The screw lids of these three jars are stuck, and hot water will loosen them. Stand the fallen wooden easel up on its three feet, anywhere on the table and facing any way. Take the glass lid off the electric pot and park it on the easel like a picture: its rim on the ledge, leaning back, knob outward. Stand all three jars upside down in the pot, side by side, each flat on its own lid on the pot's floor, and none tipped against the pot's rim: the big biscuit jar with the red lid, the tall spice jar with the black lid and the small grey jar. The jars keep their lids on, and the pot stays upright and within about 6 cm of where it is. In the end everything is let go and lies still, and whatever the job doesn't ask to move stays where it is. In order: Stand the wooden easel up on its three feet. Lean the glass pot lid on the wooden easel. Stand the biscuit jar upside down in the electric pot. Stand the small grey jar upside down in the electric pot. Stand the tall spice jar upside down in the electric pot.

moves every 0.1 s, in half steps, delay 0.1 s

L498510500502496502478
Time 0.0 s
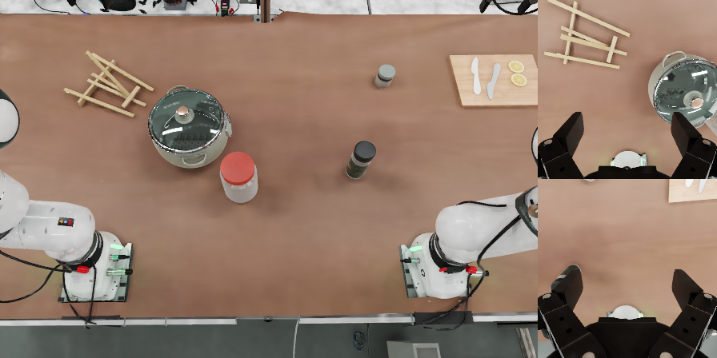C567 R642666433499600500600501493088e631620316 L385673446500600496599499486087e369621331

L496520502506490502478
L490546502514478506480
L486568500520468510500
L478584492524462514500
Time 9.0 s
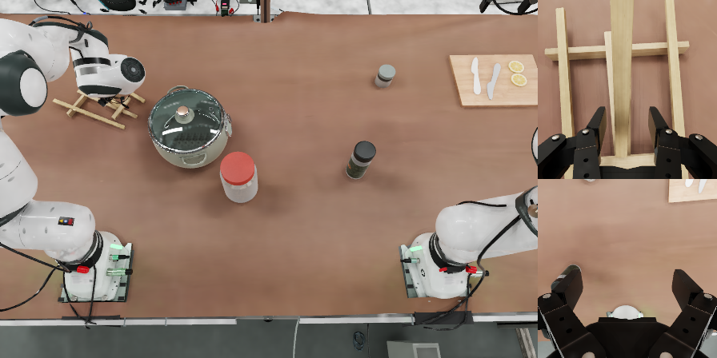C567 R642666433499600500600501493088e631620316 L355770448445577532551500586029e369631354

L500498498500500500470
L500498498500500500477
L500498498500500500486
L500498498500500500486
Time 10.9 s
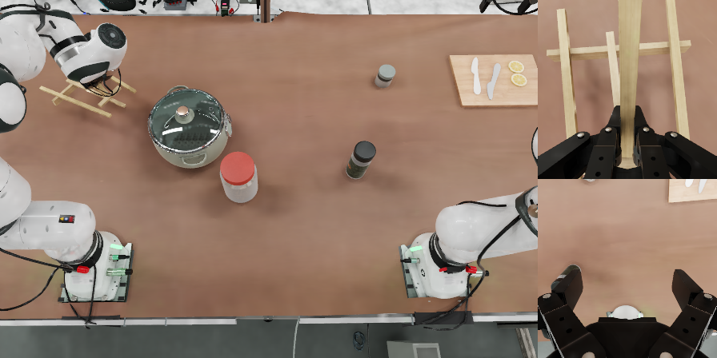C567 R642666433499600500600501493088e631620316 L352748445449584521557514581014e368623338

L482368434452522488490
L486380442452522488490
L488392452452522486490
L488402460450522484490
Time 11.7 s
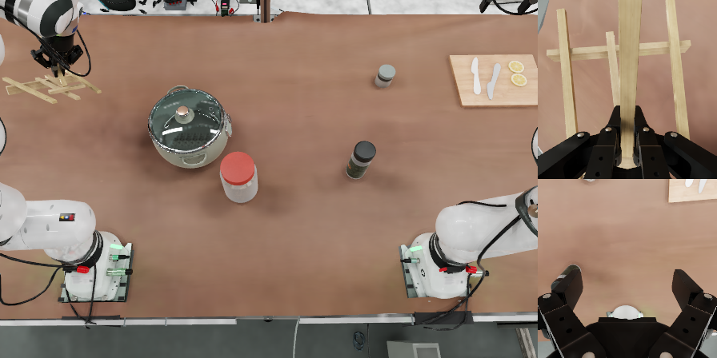C567 R642666433499600500600501493088e631620316 L343712425457589484573545551014e367618321

L488448476450520480490
L488462482450520480490
L488472484448520480490
L490476484448518478490
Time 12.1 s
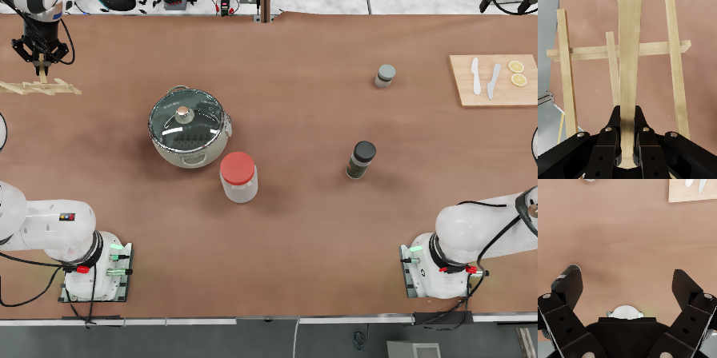C567 R642666433499600500600501493088e631620316 L339703419458585469579551534014e367619324

L490482486448518478490
L488488486448518478490
L486498486448518480490
L482508486448520482490
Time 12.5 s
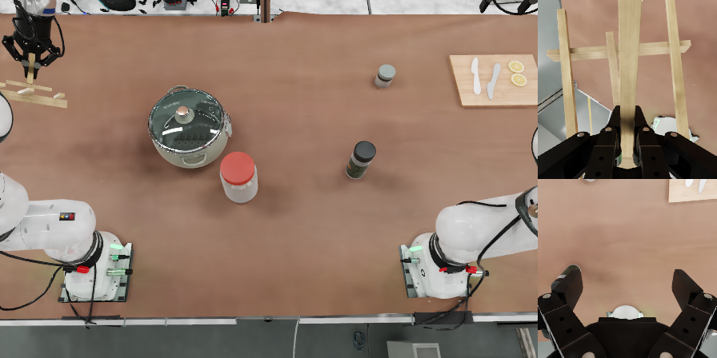C567 R642666433499600500600501493088e631620316 L336700412460576449585552511014e366621332

L478514486448520482490
L472516486448522484490
L470520486448522486490
L468526486448522486490
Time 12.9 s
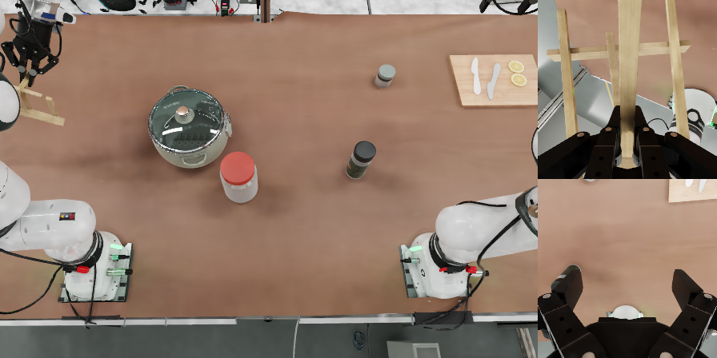C567 R642666433499600500600501493088e631620316 L333702407460566436588546493014e365624339

L468538486448522488490
L468550484446522488490
L468558484446522486490
L468564480446522486490
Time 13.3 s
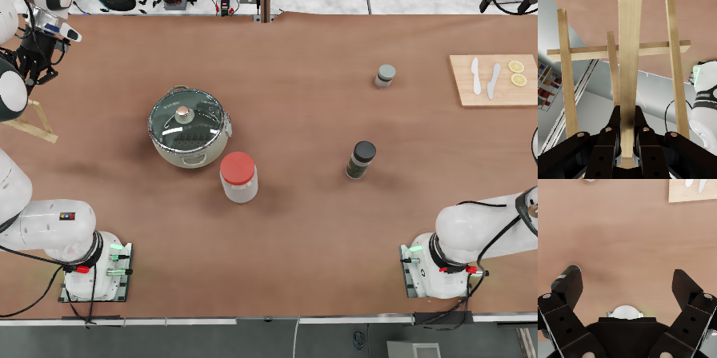C567 R642666433499600500600501493088e631620316 L329707402457551426589537474014e365627347

L468572476444524486490
L468578472444524488490
L470584474448522488490
L472588476450522488490
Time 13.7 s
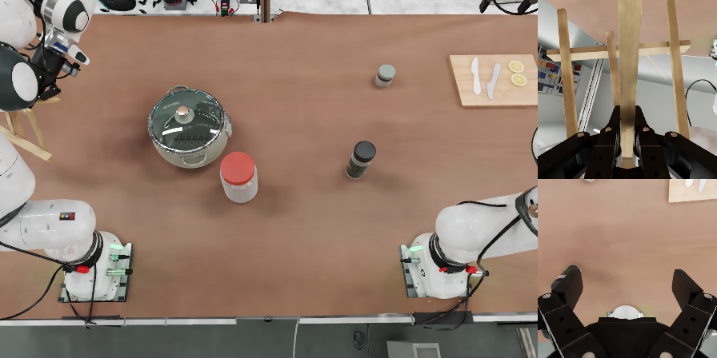C567 R642666433499600500600501493088e631620316 L324719397451532419587522455014e364634357

L478574484458518490490
L478578486460518490490
L476582488462518488490
L476578490464518488490
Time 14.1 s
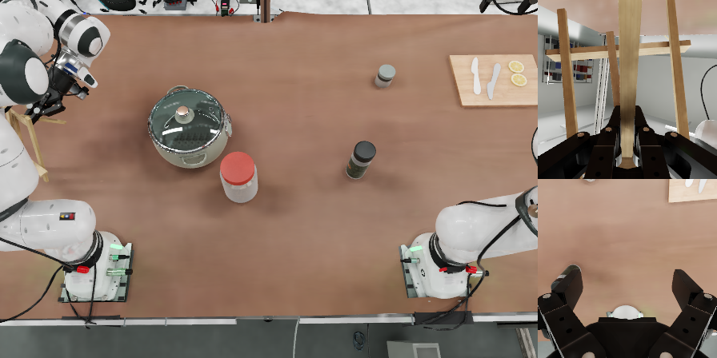C567 R642666433499600500600501493088e631620316 L321731394446518418584509446014e364641365

L478578490466516490490
L480572492470516490490
L482566494474514490490
L486550498480512492490
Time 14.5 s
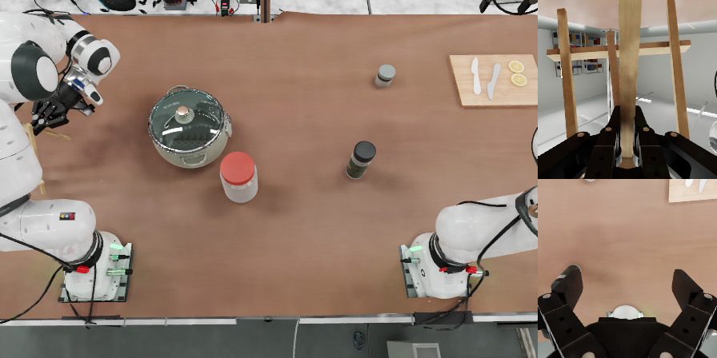C567 R642666433499600500600501493088e631620316 L318741391441508419581499441014e363647371

L490542500484510494490
L492536502488508494490
L494534504490506494490
L494528506492506494490
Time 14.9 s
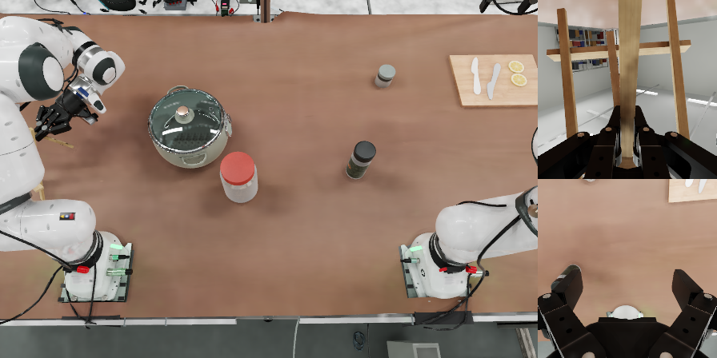C567 R642666433499600500600501493088e631620316 L318746390440505420580495440014e363651373

L494526508492506494490
L494528510494506494490
L494530510494504494490
L494526510494504496490
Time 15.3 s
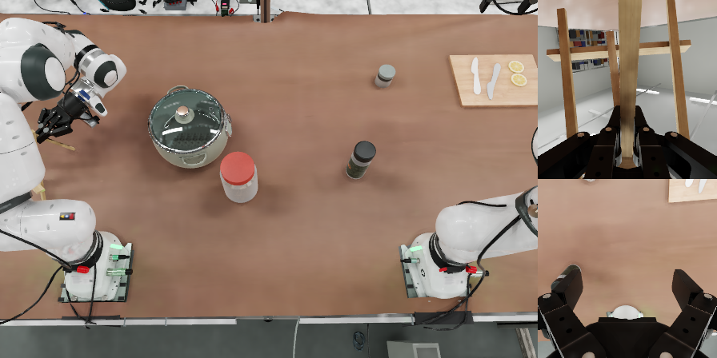C567 R642666433499600500600501493088e631620316 L317748390439505421579494439014e363652374

L494524510494504496490
L494524512494504496490
L496520512496504496490
L496518512496504496490
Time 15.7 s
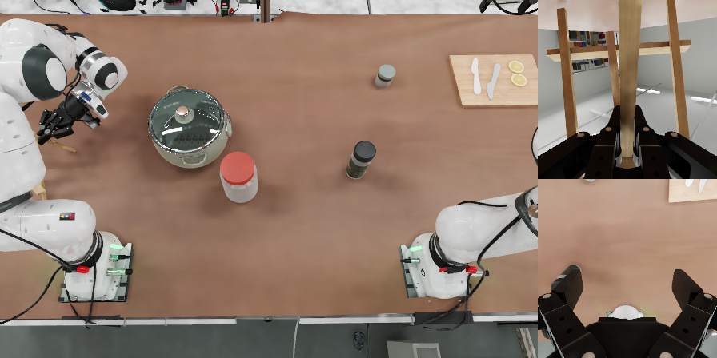C567 R642666433499600500600501493088e631620316 L317750389439504421579493439014e363653375

L496516514
L496514514
L496514514
L496514512
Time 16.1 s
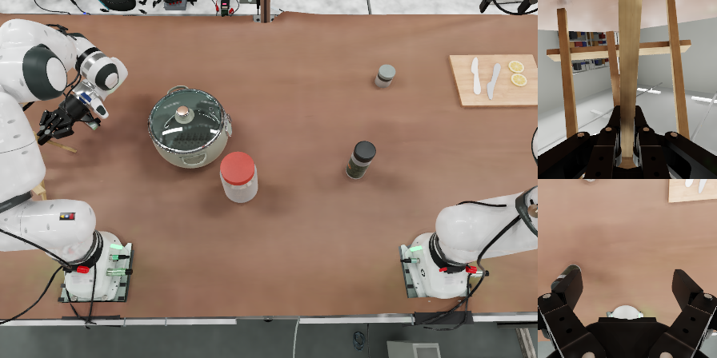C567 R642666433499600500600501493088e631620316 L317750390439504421579492439014e363653375

L498512510
L498510508
L498506504
L498508504
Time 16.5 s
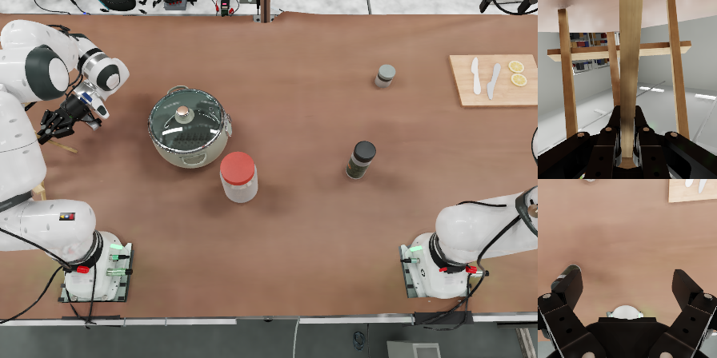C567 R642666433499600500600501493088e631620316 L317751391438504422578491438014e363654376

L498506502
L500506502
L500506502502500500536
L500506500502500500536
L500506500500500500536
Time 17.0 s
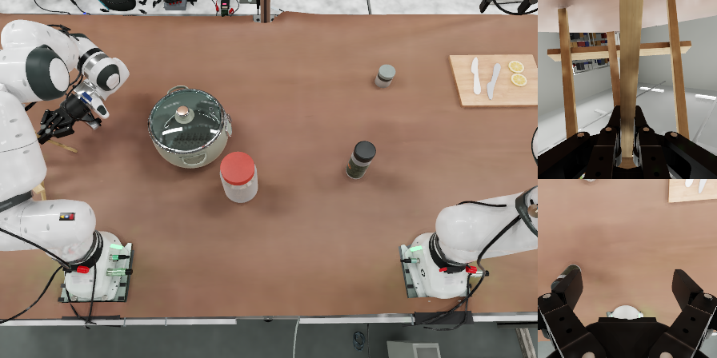C567 R642666433499600500600501493088e631620316 L317751391438504422577491437020e363655376

L500498496498498502523
L500494496498498502510
L502490496
L502488496
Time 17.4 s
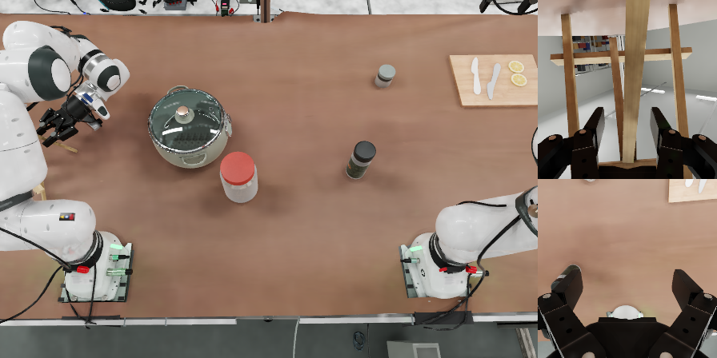C567 R642666433499600500600501493088e631620316 L316753391437504422577491437050e364656377

L504488496
L504490496
L504492496
L502494496
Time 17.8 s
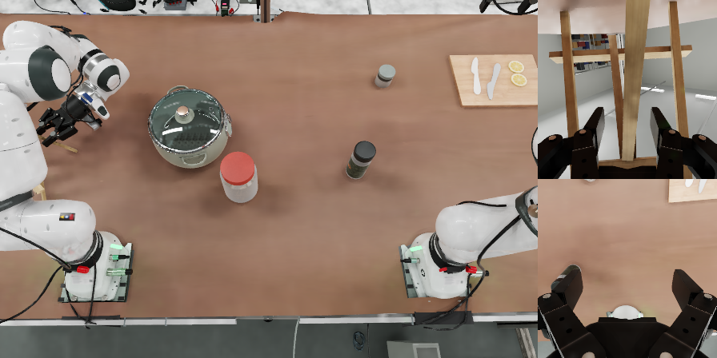C567 R642666433499600500600501493088e631620316 L317752391438503422578491438050e364656377

L502496496
L506496502
L510496508
L522496524
L532498536
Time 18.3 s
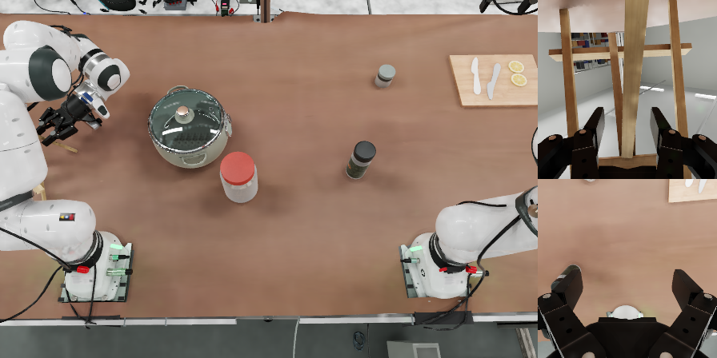C567 R642666433499600500600501493088e631620316 L317751392437503422578492437050e365656377

L546498550
L556502560
L566498562500496496500
L574496564500494494500
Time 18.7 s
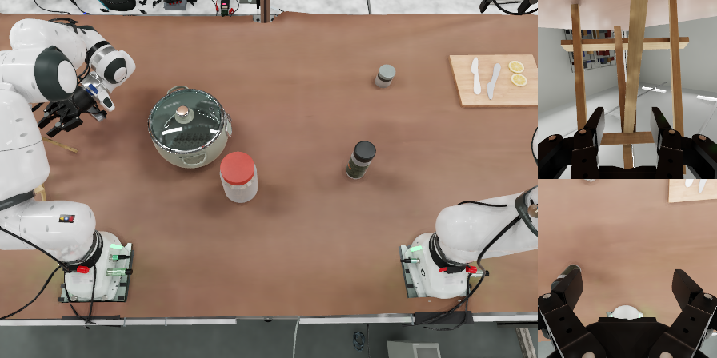C567 R642666433499600500600501493088e631620316 L322748399436504423576493436050e367657378

L560500548500494492500
L570482532508494486526
L582464514514496478526
L598438496524498470524
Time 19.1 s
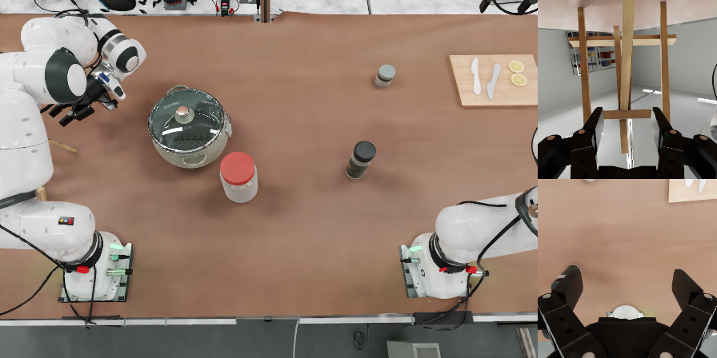C567 R642666433499600500600501493088e631620316 L333745407436508424576493436065e371657377

L610414482532500464510
L614402470538502462500
L614406462540504460500
L612420458542504460500
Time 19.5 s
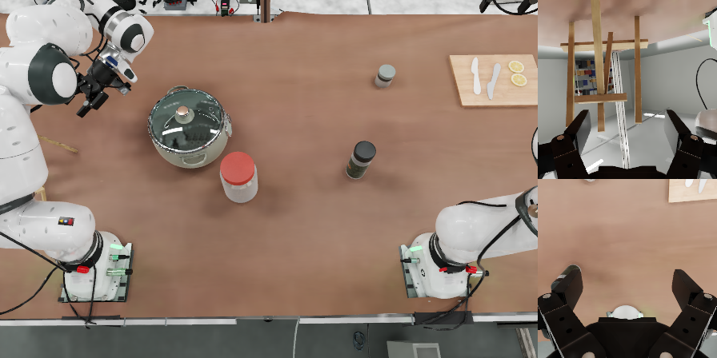C567 R642666433499600500600501493088e631620316 L351731408439530427575490434076e373644367

L610434458542504460500
L600454462540504464500
L592466468536504466500
L578480472530502472500
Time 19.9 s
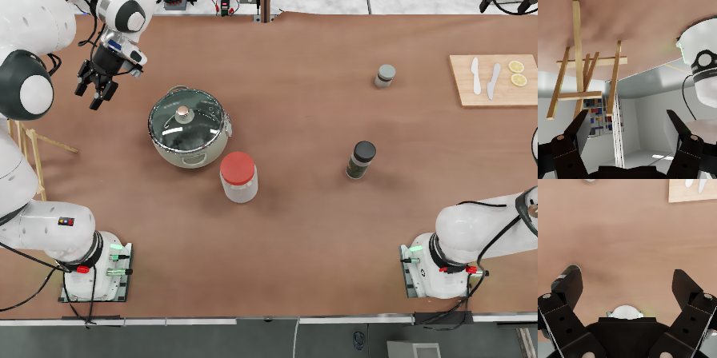C567 R642666433499600500600501493088e631620316 L366721405444552435571490430076e374631352

L578488478530502472500
L584492482530502472500
L576494486528502474500
L582492486530502474500
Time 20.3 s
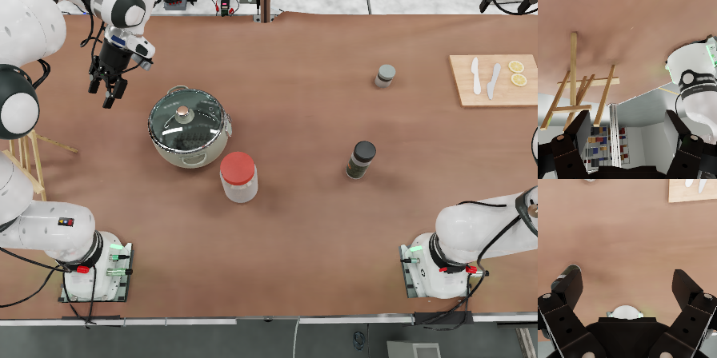C567 R642666433499600500600501493088e631620316 L380717404452569446568490427076e374624339

L586494488532500472500
L578498490528500474500
L580502492530500474500
L586506494532498472500
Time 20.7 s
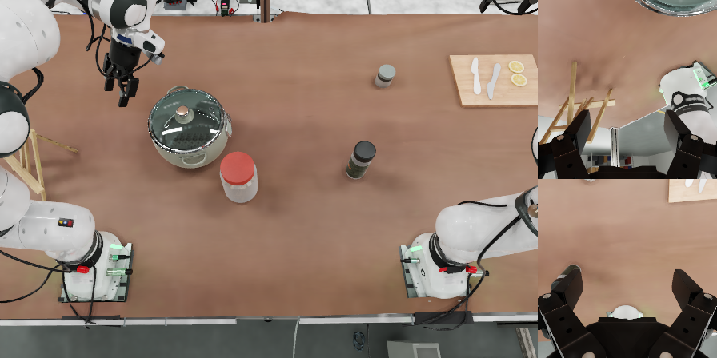C567 R642666433499600500600501493088e631620316 L392715404461581457564491424076e375621330

L578510494528498474500
L580512494530498474500
L586516498530498474500
L580518498528496474500
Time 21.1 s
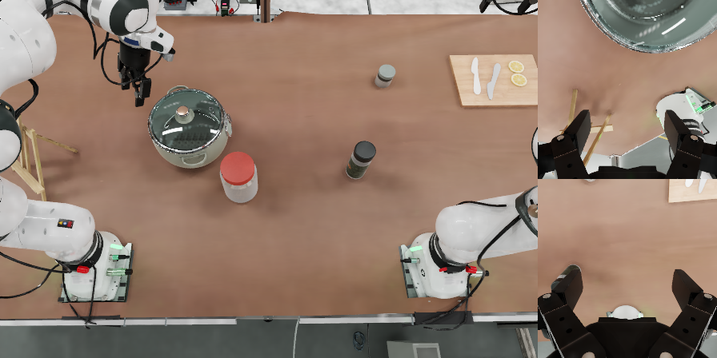C567 R642666433499600500600501493088e631620316 L403716405470590468562493422076e375619324

L582522500530496474500
L584526502530496474500
L578526502528496474500
L572526500526494478500
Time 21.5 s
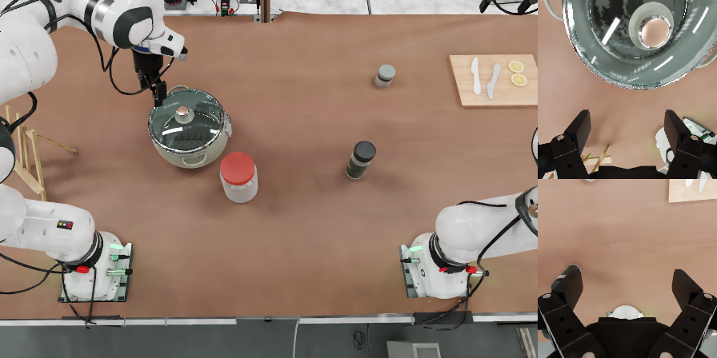C567 R642666433499600500600501493088e631620316 L416719407482597481559495420076e375618318

L560524500522494480500
L550522500520494482500
L542518500516494484500
L534514498514492486500
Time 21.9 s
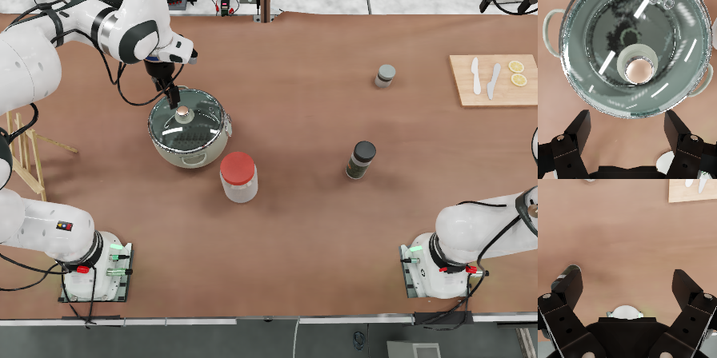C567 R642666433499600500600501493088e631620316 L425722409491599491558498419076e375618315

L526510498512492488500
L522506496510492490500
L522506496510492490500
L522506494510492490500
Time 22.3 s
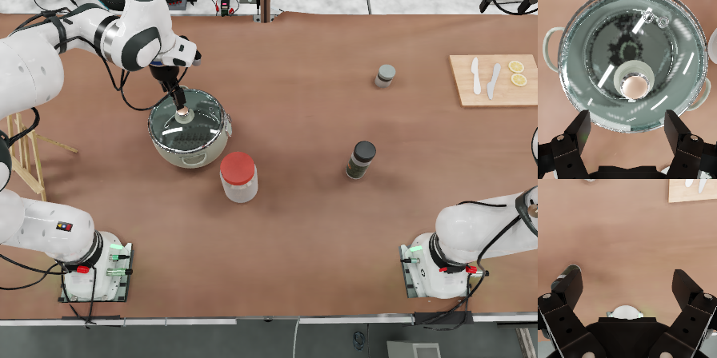C567 R642666433499600500600501493088e631620316 L430724410495600496558499418076e375618314

L522506494510492490500
L518504494508492492500
L512502492506492494500
L508500492504492494500
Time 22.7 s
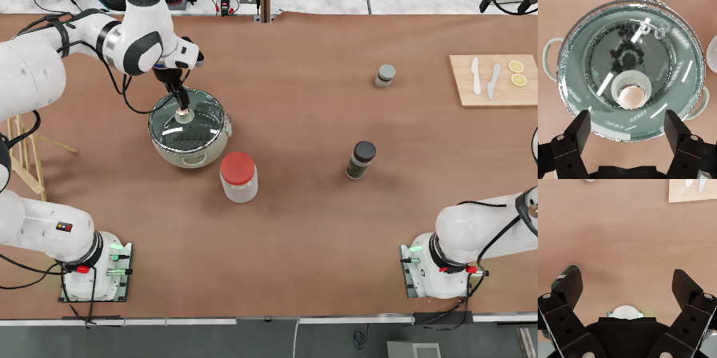C567 R642666433499600500600501493088e631620316 L432725410497600498558500418076e375618314

L506498492504492494500
L506498492504492494500
L504498492504492496500
L504498492504492496500
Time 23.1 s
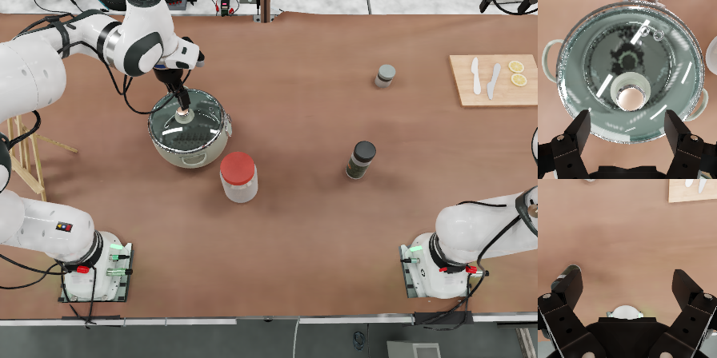C567 R642666433499600500600501493088e631620316 L433725411498600499558500419076e375618313

L502498492504494496500
L500498494
L496498496
L496500500
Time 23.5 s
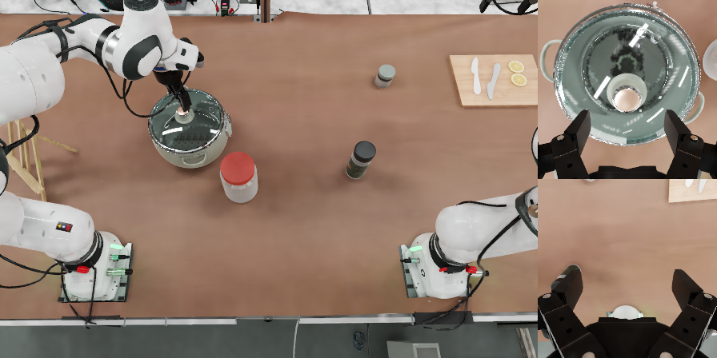C567 R642666433499600500600501493088e631620316 L433725409500600500560500420076e375618311

hold
L500502504
L500502504
L502502504
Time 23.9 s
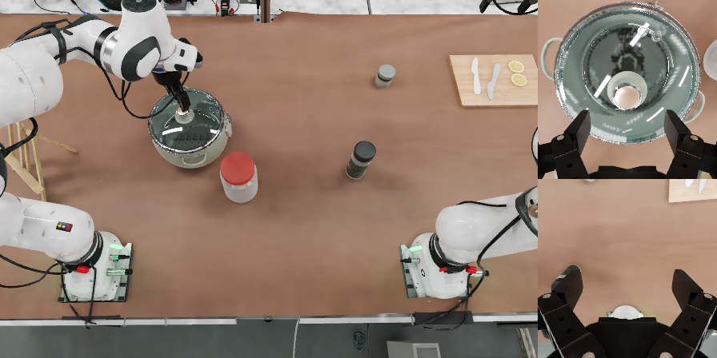C567 R642666433499600500600501493088e631620316 L433725409500600501560501420076e375618310

L502502504
L504502502
L504502502
L504502502
L502502504
L502502504
L502502504
L502502504
L502502502
L502502502
L502502502
L502500504
hold
L502498502
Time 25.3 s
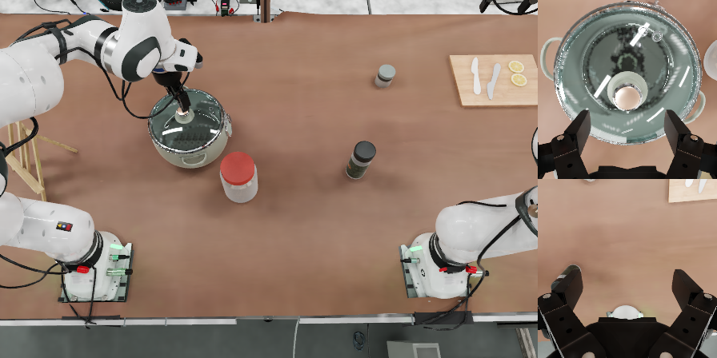C567 R642666433499600500600501493088e631620316 L433725409500600501560500420076e375618311

L502498502
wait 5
L500510500
L500518500
L500536500
L498546500
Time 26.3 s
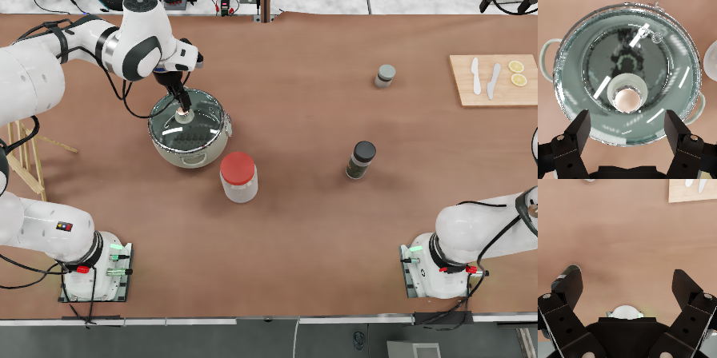C567 R642666433499600500600501493088e631620316 L433727410501600500560500420076e375618313

L498544498
L494544496
L494538494
L492534494
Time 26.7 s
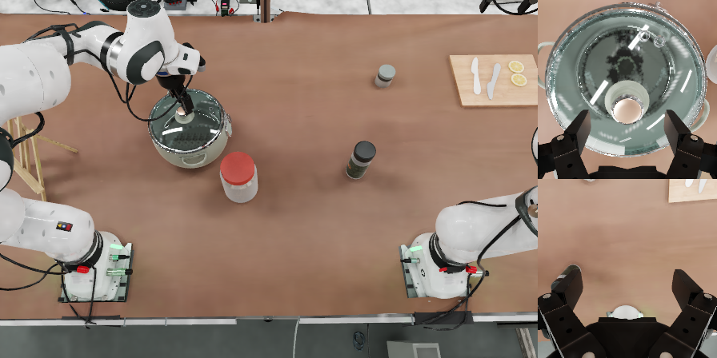C567 R642666433499600500600501493088e631620316 L434732410502600499560498420076e376618316

L492530494
L490524494
L490522494
L490524494504502504500
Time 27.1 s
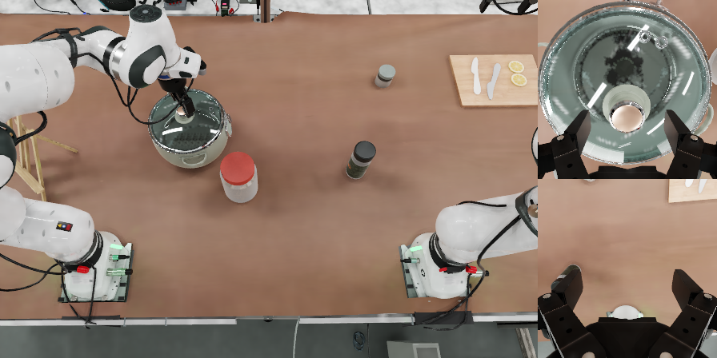C567 R642666433499600500600501493088e631620316 L434735410502600498560497420076e376619318

L490526494504502506500
L490524494504502506500
L490518494504500506500
L488512496506500506500
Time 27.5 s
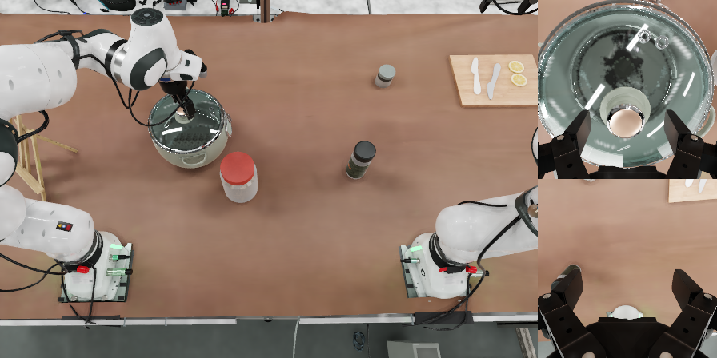C567 R642666433499600500600501493088e631620316 L434738410502600498560497420076e376619319

L488508496506500506500
L486506496506500506500
L486506496506500506500
L486506496506500506500
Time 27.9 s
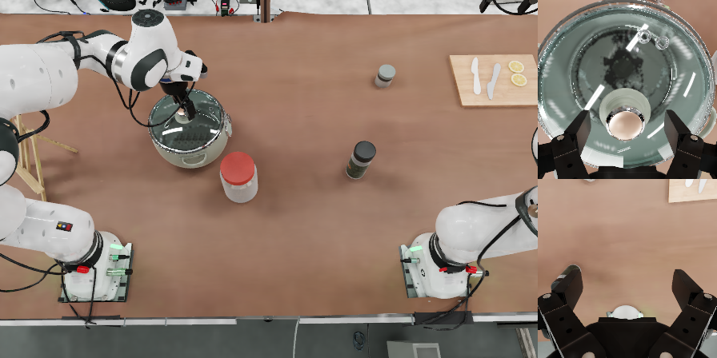C567 R642666433499600500600501493088e631620316 L434738410502600498560497420076e377619319

L490502496
L492498496
L494494498
L496492498
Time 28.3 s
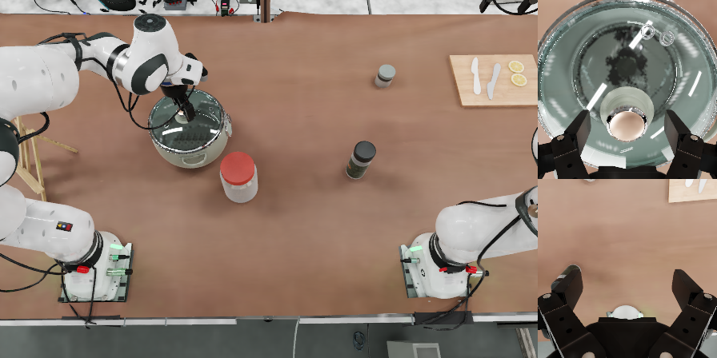C567 R642666433499600500600501493088e631620316 L433740410500600500560500420076e377619319

L496492498
L496494498
L496496498
hold
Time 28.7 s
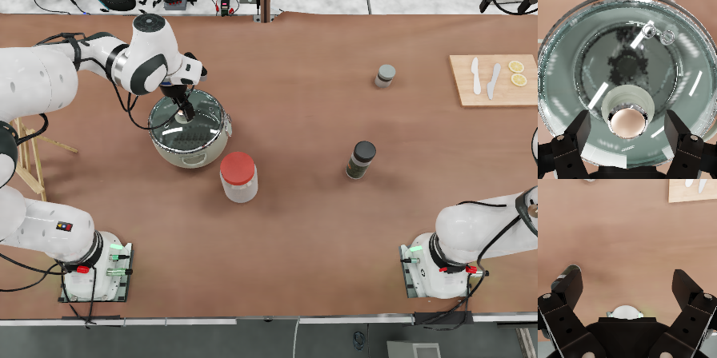C567 R642666433499600500600501493088e631620316 L433739410500600501560501420076e376619318

hold
hold
hold
hold
L502500500498500500460
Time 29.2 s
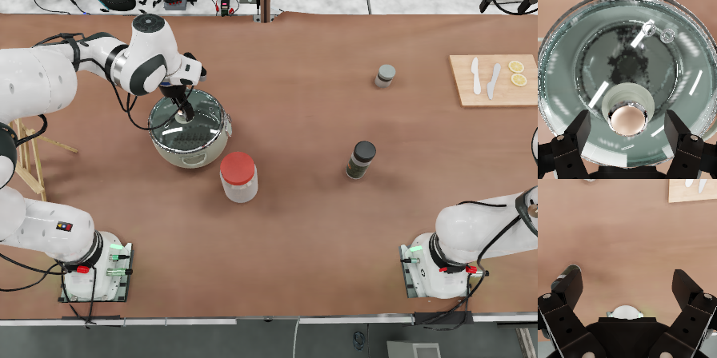C567 R642666433499600500600501493088e631620316 L433739409500600501560501420076e376619317

L502500500498500500460
L502500500498500500460
L502500500498500500460
L502500500498500500460
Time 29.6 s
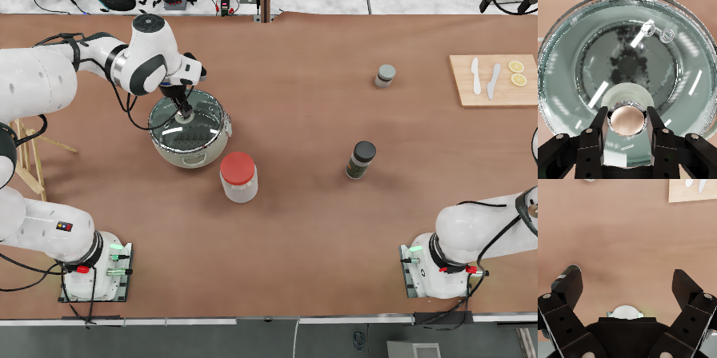C567 R642666433499600500600501493088e631620316 L433739409500600501560501420041e376619317

L502500500498500500460
L502500500498500500460
hold
hold
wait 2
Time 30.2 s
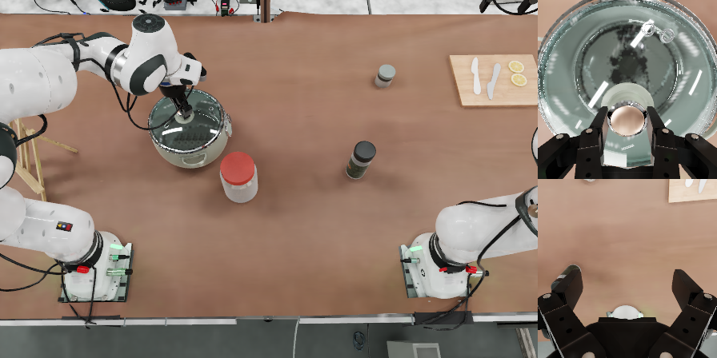C567 R642666433499600500600501493088e631620316 L433739409499600501560501420041e376619317

L502492502
L502484502
L502464502
L502442504
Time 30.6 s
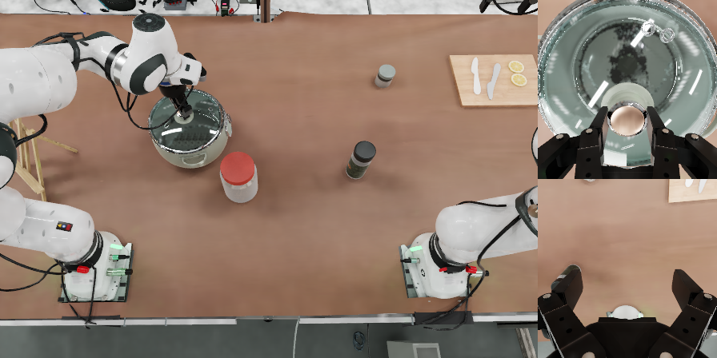C567 R642666433499600500600501493088e631620316 L432738409499600500560500420041e376618317

L488416496498494494490
L476394490498490492490
L456372476496482486490
L442360462494478482490
